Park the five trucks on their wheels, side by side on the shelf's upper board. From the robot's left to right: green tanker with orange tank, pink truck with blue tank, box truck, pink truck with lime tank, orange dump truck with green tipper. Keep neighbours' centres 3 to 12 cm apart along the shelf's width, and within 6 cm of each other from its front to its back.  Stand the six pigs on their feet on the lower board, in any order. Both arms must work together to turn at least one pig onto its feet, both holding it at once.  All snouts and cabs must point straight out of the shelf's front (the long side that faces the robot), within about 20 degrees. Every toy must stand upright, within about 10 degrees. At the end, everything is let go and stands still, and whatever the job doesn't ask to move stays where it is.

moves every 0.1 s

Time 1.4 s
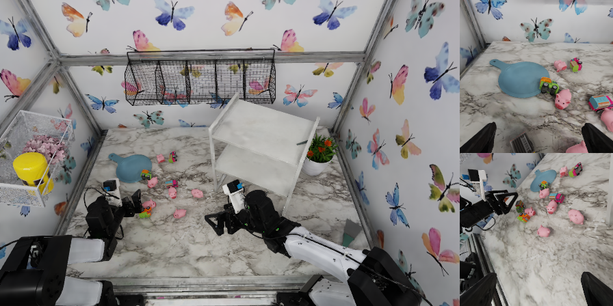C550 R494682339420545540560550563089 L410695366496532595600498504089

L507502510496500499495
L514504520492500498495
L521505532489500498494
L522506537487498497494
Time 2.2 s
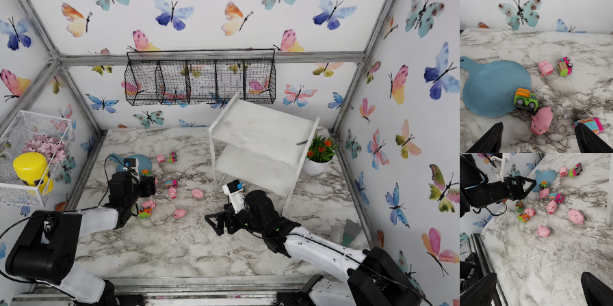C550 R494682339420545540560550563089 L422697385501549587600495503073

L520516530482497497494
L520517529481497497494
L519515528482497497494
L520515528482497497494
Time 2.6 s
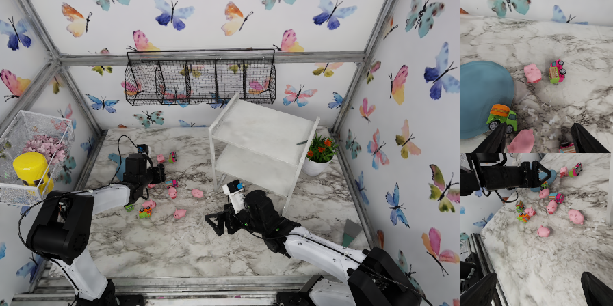C550 R494682339420545540560550563089 L429700397502562579600492504065

L519516525482498497494
L517516523483498497494
L513514515485498498494
L511513510487498498494
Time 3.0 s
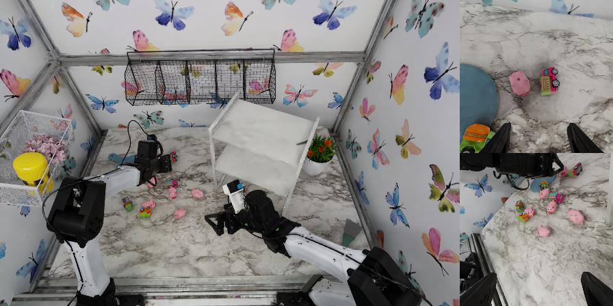C550 R494682339420545540560550563089 L434702406502571570599490507057

L510511507489499498494
L510510508490499498494
L509508507492500498494
L508507506493500498494
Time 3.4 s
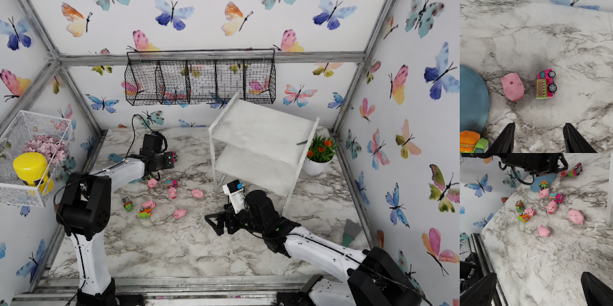C550 R494682339420545540560550563089 L436704409502576565599490509048

L508506505494500498500
L508505506494500498500
L509505507494500498500
L508505506495500498500
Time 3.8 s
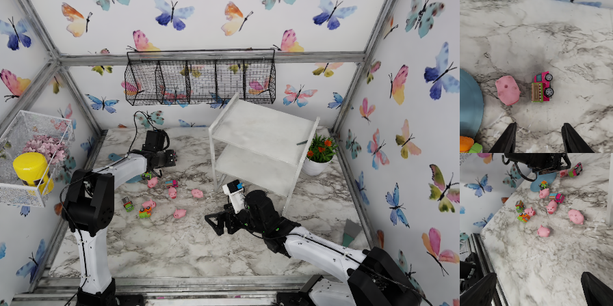C550 R494682339420545540560550563089 L438705411503578562599490509046

L506505503496500499500
L505505500497500499500
L504504500
L504502501
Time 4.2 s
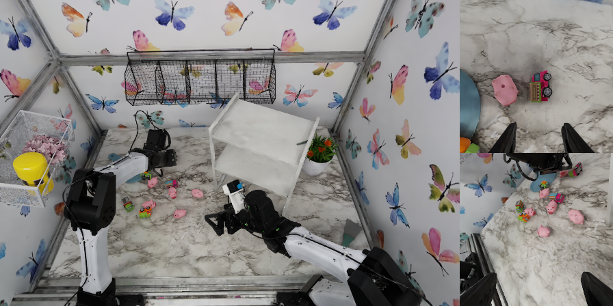C550 R494682339420545540560550563089 L438705411503579561599490509046

L503502502
L503502502
L503502502
L503502502
L503502502
L503502502
L503501501
hold
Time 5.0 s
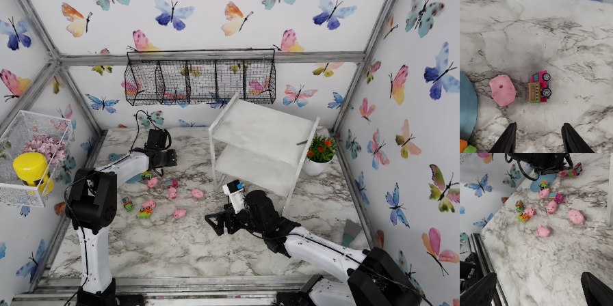C550 R494682339420545540560550563089 L439706411503580560599489510046

hold
hold
hold
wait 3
L499508507
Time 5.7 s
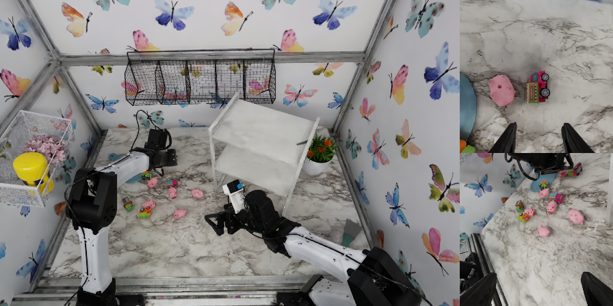C550 R494682339420545540560550563089 L439706412503580560599489510046

L498515514499499500500
L498520518
L497521516
L496516513
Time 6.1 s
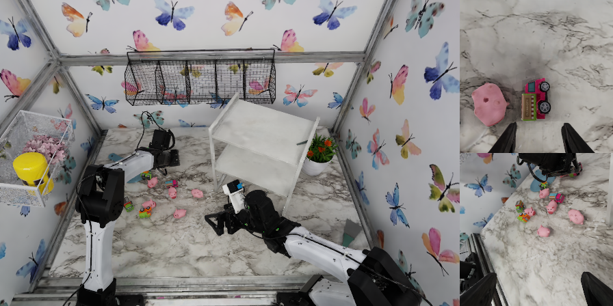C550 R494682339420545540560550563089 L440712416503581558599489510046

L496510512
L495505513503499499500
L495503512503499499500
L494503512503499500500
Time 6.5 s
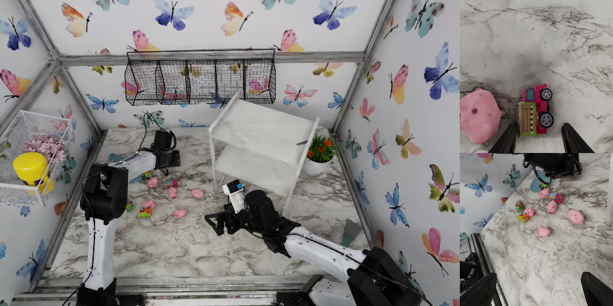C550 R494682339420545540560550563089 L441716418504582557599489510046

L494501510
L495502509
L495502509
L494503510
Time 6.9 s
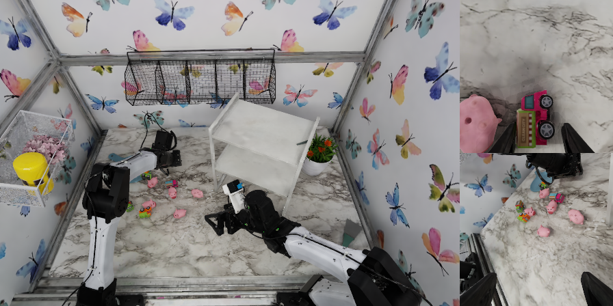C550 R494682339420545540560550563089 L441718420504582558599489510046

L494502509
L494501506
L493501504
L493501503
L493501504
L493501503
L493501503
L493501503
L493501503
L493501503
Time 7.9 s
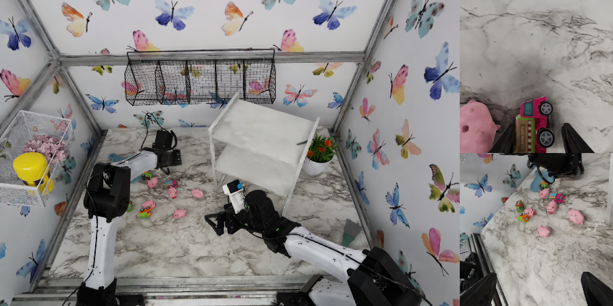C550 R494682339420545540560550563089 L441718421504581559599488510046

L494501503
L496501502
hold
hold
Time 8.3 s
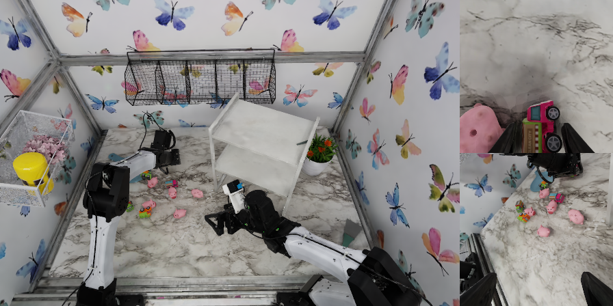C550 R494682339420545540560550563089 L439718422503580559599488511046

hold
L501501499500501500481
L501501499500501500481
L500501499500501500490
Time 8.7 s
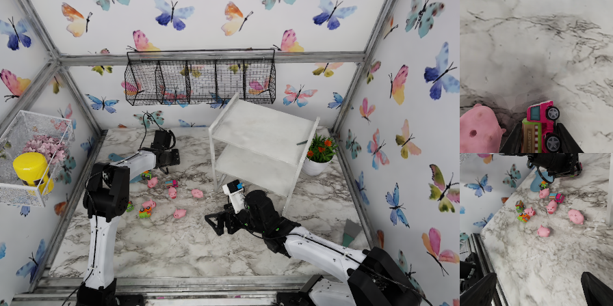C550 R494682339420545540560550563089 L439718422503580560599488511032

L500501499500501500495
L500501499500501500495
L500501499500501500495
L500501499500501500505
L500501498
L500502498
L500502498
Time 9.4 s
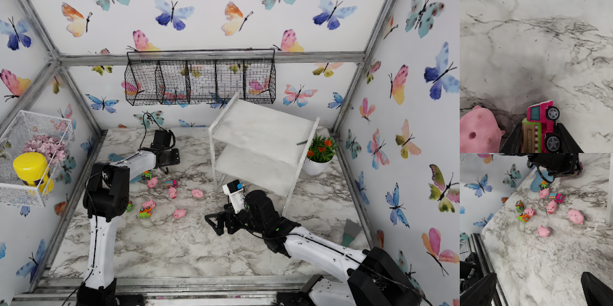C550 R494682339420545540560550563089 L439718422504580560599488510032

L499502497
L499502497
L499502497
L500503497
L500503497
L500502497
L500501498
L500501498
L500501498
L500501498
L500501498
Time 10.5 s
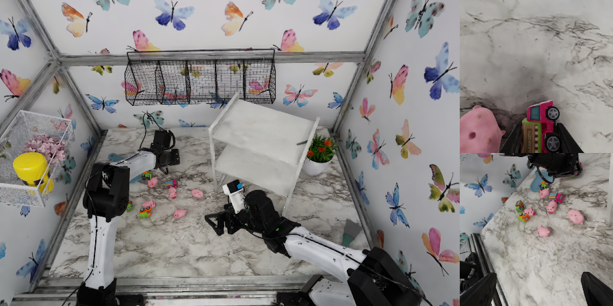C550 R494682339420545540560550563089 L439718422504580560599488510032

L500501498
L500501498
L500501498
L500501498
L500501498
L500501498
L500501498
L500501498
L500501498
L500501498
R492491499497497498495 L500488494499500501507
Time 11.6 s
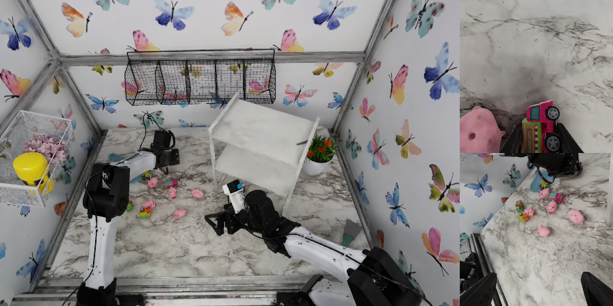C550 R494682339420545540560550563089 L439718422504580560599488510032

R484482499494493496495 L500475490
R472469499491489493494 L496457480502503501500
R466465497488485491494 L494439472506506501500
R464469490484482488494 L492428468514511501500
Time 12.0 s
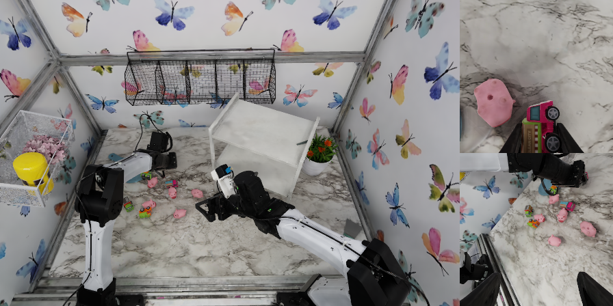C550 R485668343419550531556552565079 L438713413504582557599490507032

R467476485481480486494 L490424470521515500500
R469480482480480484494 L489432470525518500500
R471480480479479483494 L491440472526520500500
R472479479479479483494 L496442474527522501500
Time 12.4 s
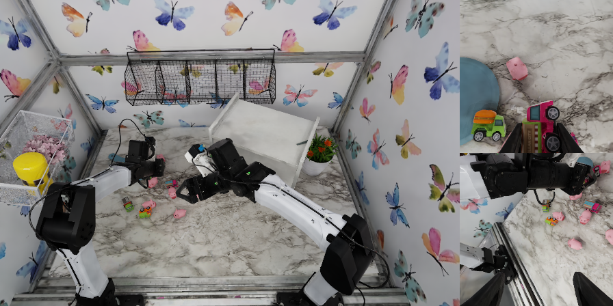C550 R473657344420559513551555566072 L433701399512575564599490493032

R474479478479479483495 L499440475529523501500
R479484476480480484500 L503438474530524501500
R484489474480482484500 L504439472531524501500
R497502473483486486500 L508442472530524501500
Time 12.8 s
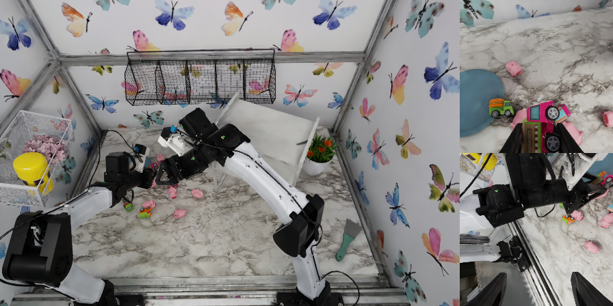C550 R460643346426567492545558568067 L431689384527561575595495469032

R506512473486491488500 L510446472529523501500
R514518473487494489500 L511454481524519501500
R509511480492495494500 L513456479523519501500
R503506486495496497500 L514457475523519501500
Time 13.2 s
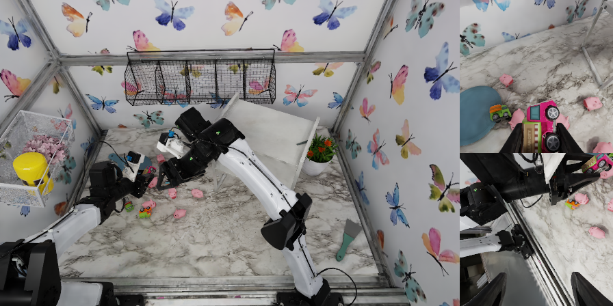C550 R462646342432572483547560565067 L432681375540548578588502453032

R500504489497496499500 L512462477520516500500
R500503490497496499500 L514460474522517501500
R500503490497496499500 L516461472523519501500
R500503490497496499500 L515467475520516501500
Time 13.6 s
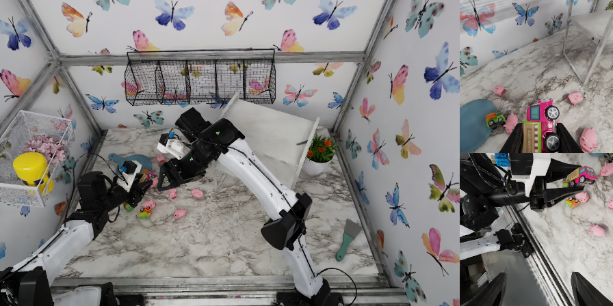C550 R463646341433572482548560564067 L435675366551537577581510442032

R499502491497496500500 L517465472520517501500
R498502492498497500500 L520464469521518501500
R498502492498497500500 L517469473519516501500
R498502492498497500500 L520469470520516501500
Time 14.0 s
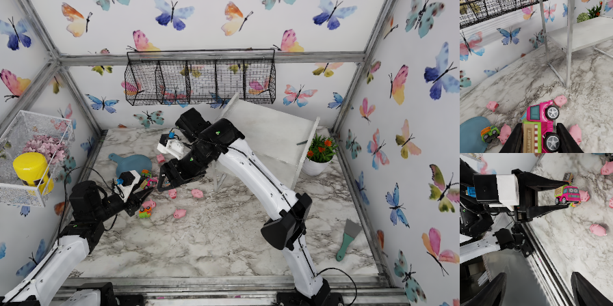C550 R463646341433572482548560564067 L440669357562527574572519433032

R498502492498497500500 L522471468520517501500
R498502492498497500500 L521474470518515501500
R498502492498497500500 L521472470519516501500
R499502493498497500500 L521474472518515501500
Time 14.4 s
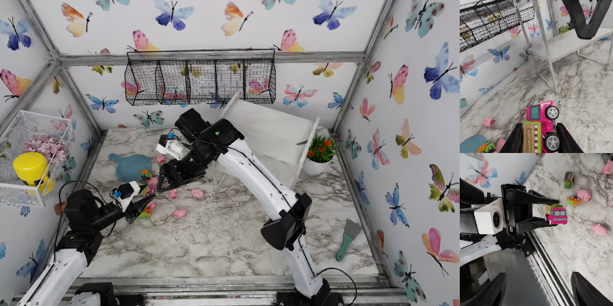C550 R463646340433572481547560564067 L444665350569520569564528428032

R499502495 L520477473516514501500
R500502497 L517479476515512501500
R501502498 L514480480513510501500
R501502498 L512483483511509500500
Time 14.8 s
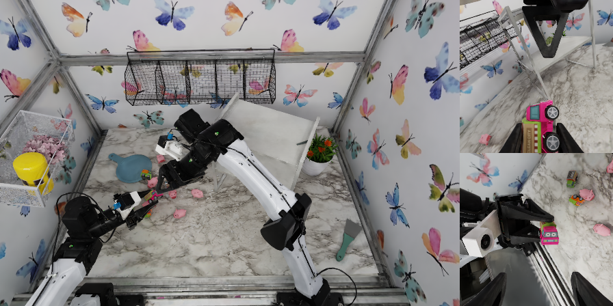C550 R462646339433571480546561565067 L449662342577513563555537425032

R501502498 L511484486510508500500
R501502498 L509486487509507500500
R501502498 L509486488509506500500
R501502499 L508486488509506500500
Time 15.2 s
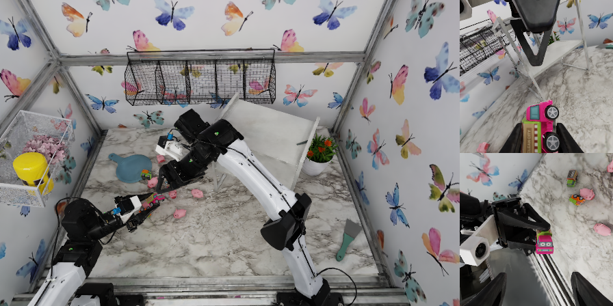C550 R462646339433572479546561565067 L451661339580511559551540424032

R501502499 L508486488509506500500
L507487491508505500500
L506487493507504500500
L504488495506503500500
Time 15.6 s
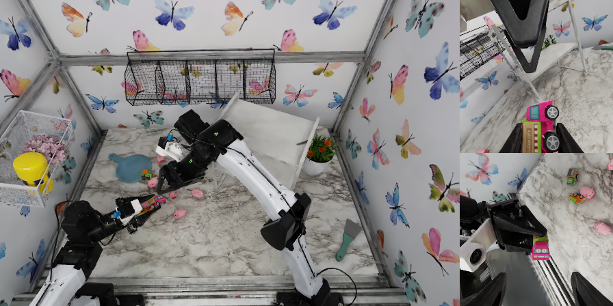C550 R462647339434572479546561564067 L453660337582510557548543423032

L503488496506502499500
L503488496506502499500
L503488496505502499500
L503488496505502499500
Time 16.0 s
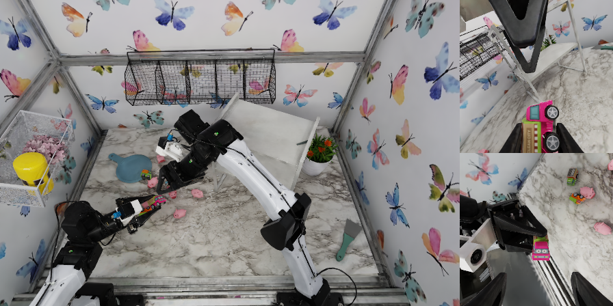C550 R462647339434572479546561564067 L453660337582510557548543423032

L503488496505502499500
L503489497505502499500
L503489497505502499500
L502489497505502499500
L502488496505502499500
L503488496505502499500
L503488496505502499500
L502489497505502500500
L502489497505502500500
L502489497505502499500
L503488497505502499500
L503488497505502499500
L502488497505501499500
L502487497505501499500
L502488497505501499500
L502489497505501499500
L502489497505501499500
L502489498505501499500
L502489498505501499500
L502489498505501499500
R496506498495501499500 L501494499503501500500
R492512497490502499500 L500500500500500500500
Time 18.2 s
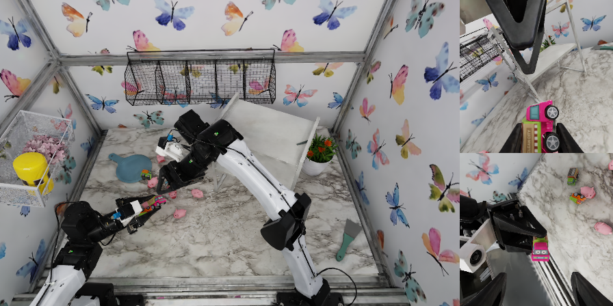C550 R462647339434571478546562564067 L453660337582510556547544424032

R487519495488502499500
R483524495489503498500
R481522497492502499500
R481516499495502501500 L500498500
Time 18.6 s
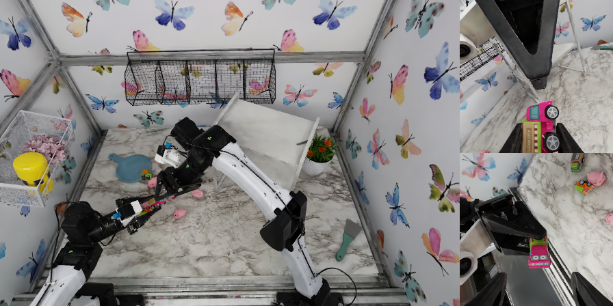C550 R460652336435571472548567557067 L453660337582510556547543423032

R482512501498502502500 L500498500
R484512503 L500498500
R486509502 L500498500
R488505503 L500498500
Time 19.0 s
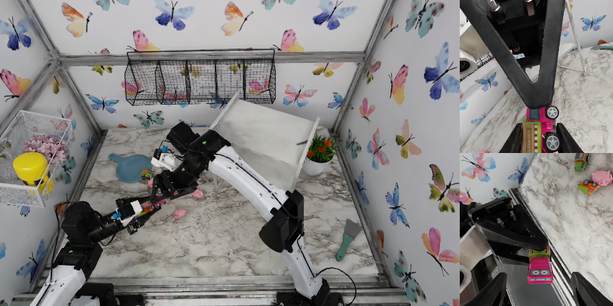C550 R457656335435570470548568556067 L453660337582510556547543423032

R489507503 L500498500
R489505502 L500498499
R489507502 L501498499
R491507502 L501498499
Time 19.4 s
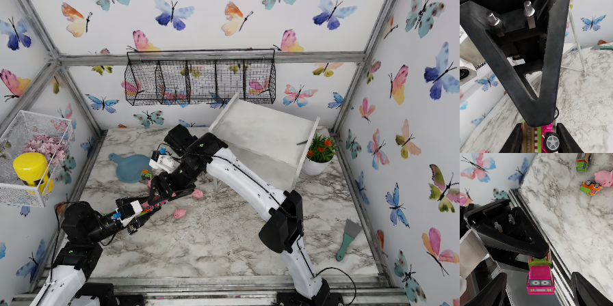C550 R455657335435570470547568556067 L453660337582510556547543423032

R493505503 L500498499
R494503504 L500498500
R495503504 L500498500
R495503503 L501498499
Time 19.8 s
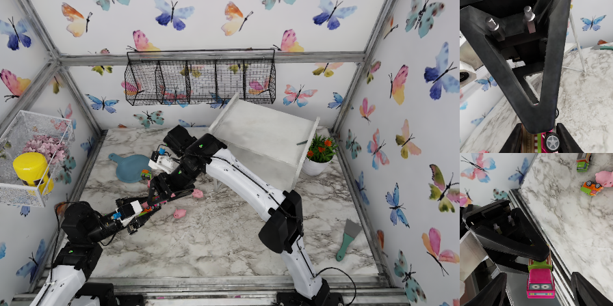C550 R454657335434569470547568556067 L453660337582510556547543423032

R495503503 L500498500
R495503503 L500498500
R496503503 L500498500
R496503503 L501498499
R496503503 L501498499
R496502503 L500498500
R496502503 L500498500
R496503503 L500498500
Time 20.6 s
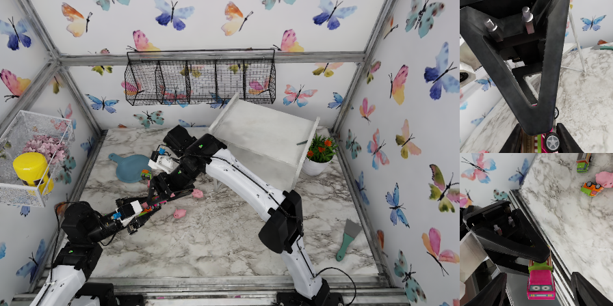C550 R454657335434569471547569555067 L453660337582510556547543423032

R496503503 L500498500
R496503503 L500498500
R497503503 L500498500
R497503503 L500498499
R497503503 L500498499
R497503503 L501498499
R497503503 L501498499
R497503502 L500498499
R498503502 L500498500
R498503502 L500498500
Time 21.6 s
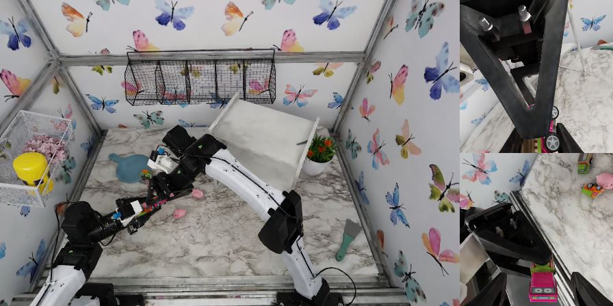C550 R453657335434569471547569555067 L453660337582510556547543423032

R499503502 L501498499
R499503503 L500498500
R499503502 L500498500
R499503502500500499460 L500498500
R499503502500500499460 L501498499
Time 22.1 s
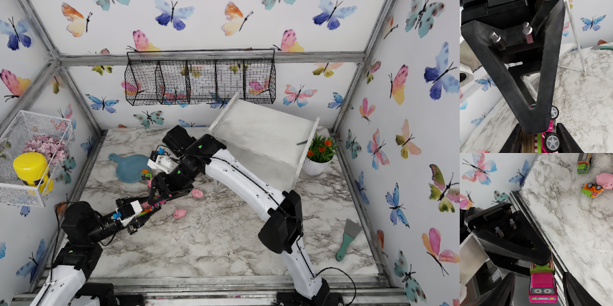C550 R454658335434569471548568555039 L453660337582510556547543423032

R499503502500500499471 L500498499
R498500500500500500492
R498499500500500500493 L500498500
R498499500500500501494 L501498500
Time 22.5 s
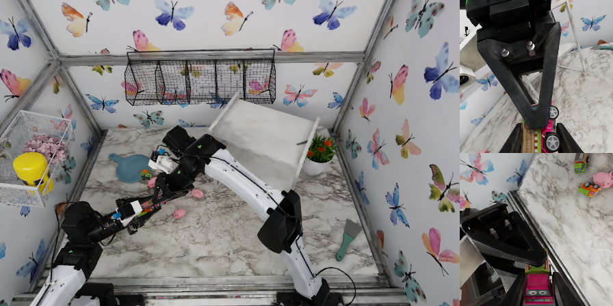C550 R454658336435570471549568555027 L453660337582510556547543423032

R498499500500500501494 L501498500
R498499500500500501504 L500497500
L500498500
L500498500
L500497500
L500497500
L500497500
L500498500
L500498500
L501497500
L501498500
L501498500
L500498500
L500497500
L500498500
L500497500
L500497500
L500497500
L501497500
L501497499
L501497499
L501497500
L501497499
L501497499
L501497499
L501497499
R500499500500500500514 L501497499
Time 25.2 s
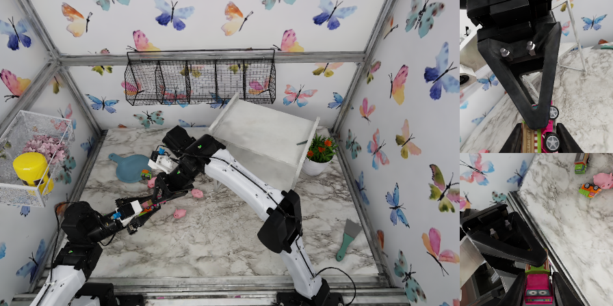C550 R453658336434570472549568555028 L453660337582510557548543424032

R500499500500500500511 L501498499
R501500499500499499507 L501498500
R506503500499500497500 L500498500
R507503500499500497500
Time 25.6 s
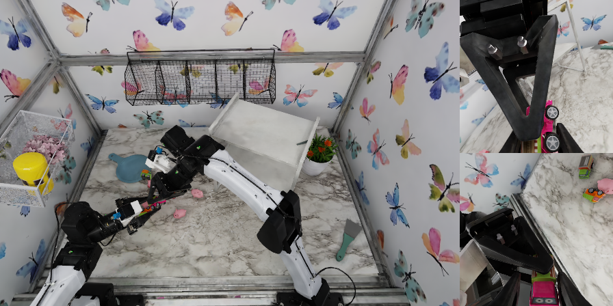C550 R451657336432568472546569556038 L453660337582510557548544424032

R507503500499500497500
R507503501499500497500
R506502503499500496500
R506502503499500496500
R507502502499500496500
R511505499498500495500
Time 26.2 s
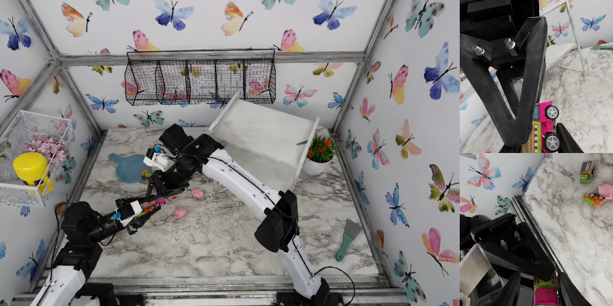C550 R450656337431567473545569556038 L453660337582510556547544424032

R512505499498500495500
R512505499498500495500
R512506499498500495500
R512506499498500495500
R512506499498500495500
R512506499498500495500
R512506499498500495500
R512505499498500495500
R510505498498500495500
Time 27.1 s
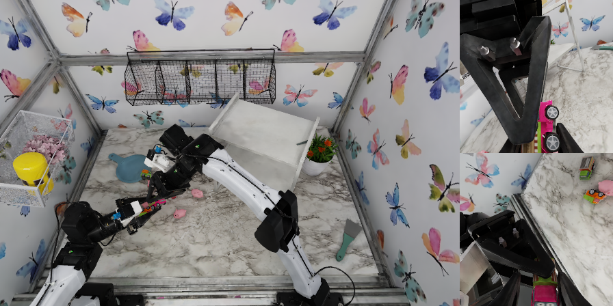C550 R451657336433568471546569556038 L453660337582510556547543423032

R507503498499500496500
R505502500
R504501501
R504500502
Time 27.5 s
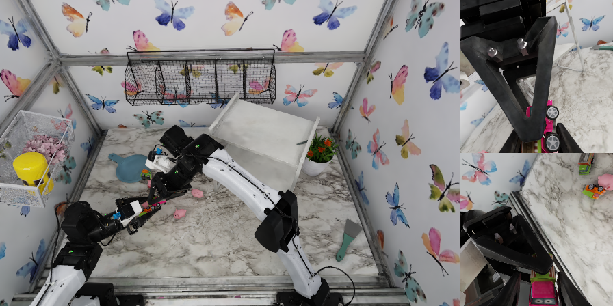C550 R452658335434569470547569555038 L453660337582510556547544423032

R503500502
R503500502
R503500502
R503500502
R503500502
R503500502
R503500502
R503500502
R503500502
R503499504
R503498506
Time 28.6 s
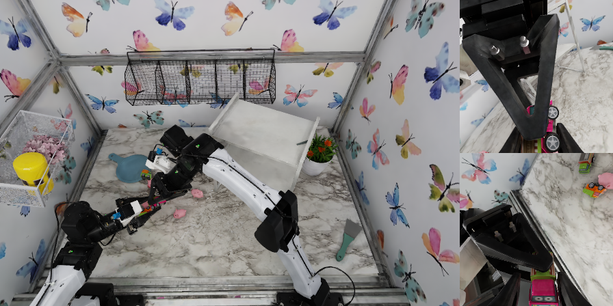C550 R452657335434569470547569555038 L453660337582509556547544423032

R502500506
R502503505
R501505503
R501505503
